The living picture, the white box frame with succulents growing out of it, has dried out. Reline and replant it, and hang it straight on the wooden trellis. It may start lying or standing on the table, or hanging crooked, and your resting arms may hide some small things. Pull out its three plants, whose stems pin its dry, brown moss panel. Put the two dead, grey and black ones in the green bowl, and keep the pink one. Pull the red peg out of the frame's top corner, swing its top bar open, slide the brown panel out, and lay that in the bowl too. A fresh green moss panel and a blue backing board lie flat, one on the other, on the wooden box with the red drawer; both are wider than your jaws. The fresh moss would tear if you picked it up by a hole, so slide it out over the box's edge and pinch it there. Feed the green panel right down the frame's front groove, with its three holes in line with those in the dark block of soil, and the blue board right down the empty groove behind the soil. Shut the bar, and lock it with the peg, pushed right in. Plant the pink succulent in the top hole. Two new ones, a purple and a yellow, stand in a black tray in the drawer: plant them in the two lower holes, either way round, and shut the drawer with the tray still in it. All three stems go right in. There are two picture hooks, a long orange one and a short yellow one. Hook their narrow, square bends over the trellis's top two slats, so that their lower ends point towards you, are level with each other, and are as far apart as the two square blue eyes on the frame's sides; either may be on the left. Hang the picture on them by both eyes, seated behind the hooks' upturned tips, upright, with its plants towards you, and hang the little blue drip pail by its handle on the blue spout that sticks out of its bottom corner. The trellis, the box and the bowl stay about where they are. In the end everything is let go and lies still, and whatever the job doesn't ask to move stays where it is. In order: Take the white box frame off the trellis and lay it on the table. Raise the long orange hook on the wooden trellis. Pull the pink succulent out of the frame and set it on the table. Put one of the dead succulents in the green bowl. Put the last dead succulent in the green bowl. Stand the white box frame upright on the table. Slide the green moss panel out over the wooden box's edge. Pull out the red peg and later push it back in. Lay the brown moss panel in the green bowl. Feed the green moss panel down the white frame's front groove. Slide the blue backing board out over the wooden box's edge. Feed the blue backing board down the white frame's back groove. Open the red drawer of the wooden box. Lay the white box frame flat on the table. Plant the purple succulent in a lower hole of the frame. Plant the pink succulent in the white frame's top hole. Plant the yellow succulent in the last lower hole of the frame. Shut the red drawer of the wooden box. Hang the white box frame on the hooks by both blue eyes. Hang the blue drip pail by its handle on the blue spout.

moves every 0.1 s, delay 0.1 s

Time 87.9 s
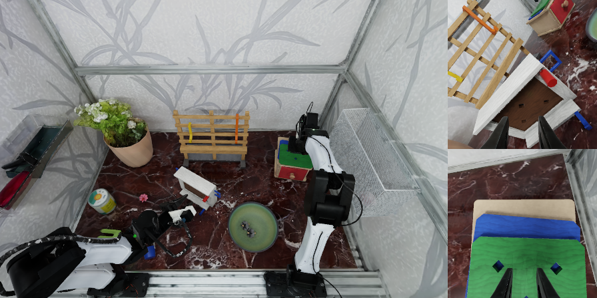C550 R577688408509585552599500483022 L462693346560521577549567444030

R500499501 L508500492477493481500
L509498493478492481500
L509497493478491481500
L510497494478491481500
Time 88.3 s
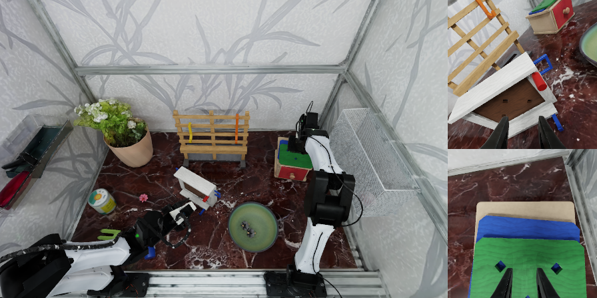C550 R577688408509585553599500483022 L465693344558529576562545436030

L509496495479491481500
L509496496481491483500
L507495496485492485500
L507494496487493487500
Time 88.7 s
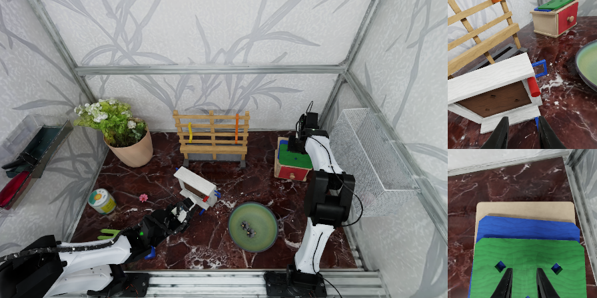C550 R577688408509584553599500483022 L468694342556536575574520436030

L507493496488493487500
L508491497490494488500
L507490497492495489500
L506491498494496491500
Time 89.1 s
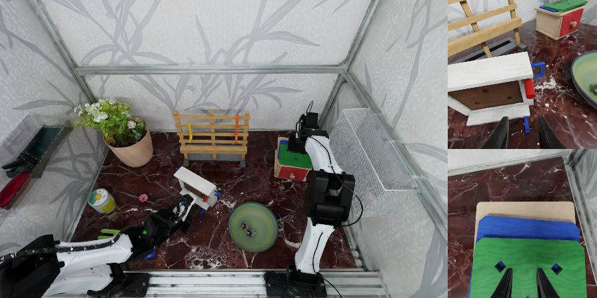C550 R577688408509585553599500483022 L469694341554539574579507439030

L505492498496497493500
L504492498498499494500
L504492499500500496500
L504492499500500497500
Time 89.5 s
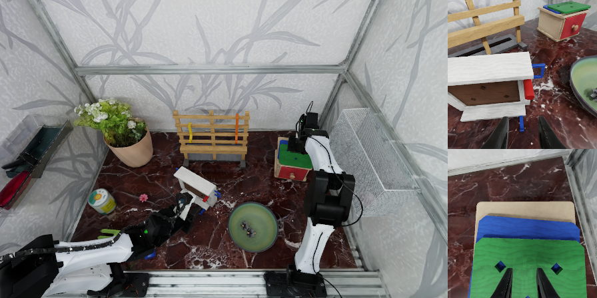C550 R577688408509585553599500483022 L469694341554540574580502441030

L504491499501500497500
L504492499501500497500
L502493499
L501494500
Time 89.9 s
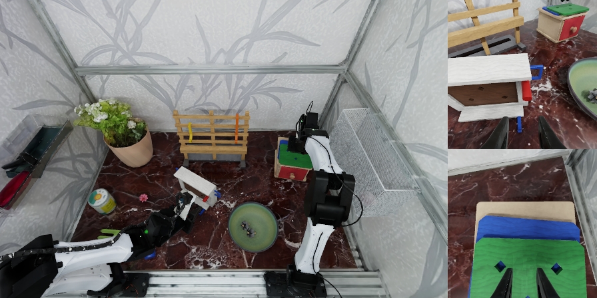C550 R577688408509585553599500483022 L470693341554539574580501441030

L501495500
L501497500
hold
hold
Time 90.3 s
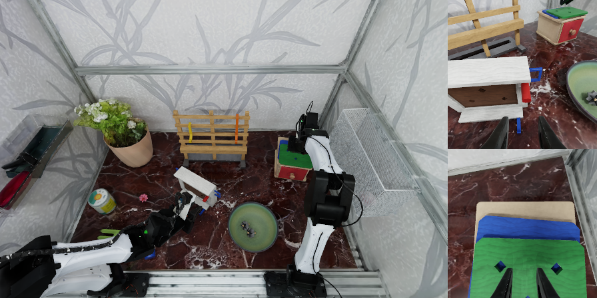C550 R577688408509584553599500483022 L470692341554539575581501441030

hold
R504500511 L505501505501499500500
R507500521501500499500 L510503510501497499500
R510500535502501499500 L514506514501495499500
R512507544501501499500 L514509516500495499500
R511517539 L512506514500495499500
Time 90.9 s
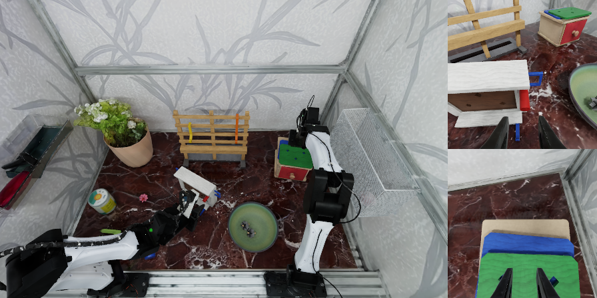C550 R579682417510580559599500483022 L474694344552539576582501443030

R511523536496501500500 L509504515501496498500
R510524534496501500500 L507505516501496498500
R507527520496500500500 L505507514
R505533503495500500500 L504507511
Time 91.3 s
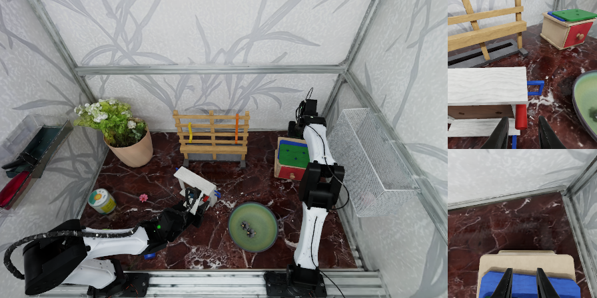C550 R580684430511579561599500483022 L478695347551538578584500445030

R502535488494500501500 L500504509
R502530485495500501500 L499503506
R501508484499500500500 L498504504
R501497480499500500500 L498506503
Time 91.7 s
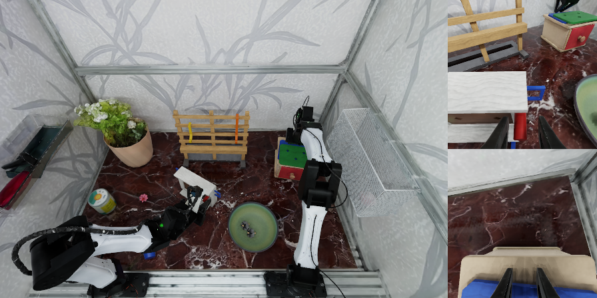C550 R580694425510583555598500483022 L479694349551536578584500446030

R499498477497500500500 L498506503
R497500476496500500500 L498507503
R497501477495500500500 L497506503
R498501477495500500500 L498504502
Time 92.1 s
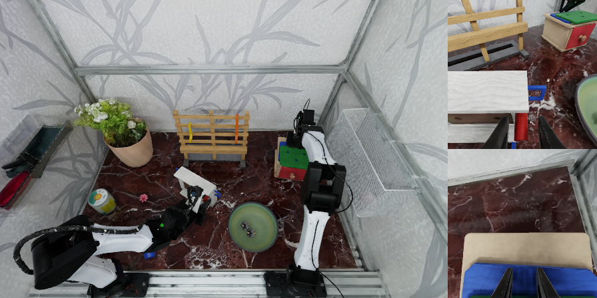C550 R579694418509584553598500483022 L478696350550537579585500447030

R499501480496500500500
R500501481496500500500
R500496485498500500500
R501491489
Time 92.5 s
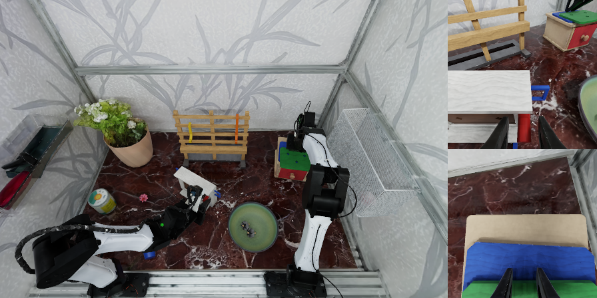C550 R578693413509585552598500483022 L478696350549537579585500447030

R501487492501500499500
R502485493
R502485494502500499500
R502487496
